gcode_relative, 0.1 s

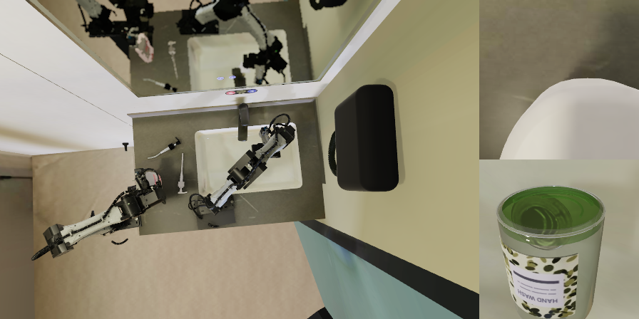R 197 -499 123, -13 34 -93, -9 -94 -33, 91. L 142 25 243, 47 2 -88, 0 -100 -3, 91. Camera 66 -374 1445, 10 -1 -100, -17 -98 0

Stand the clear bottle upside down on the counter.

T1 G91 G1 X-1.9 Y4.8 Z-10.4 A0.0 B0.0 C0.0 S91.3
T2 G91 G1 X0.0 Y0.0 Z0.0 A0.0 B0.0 C0.0 S93.9
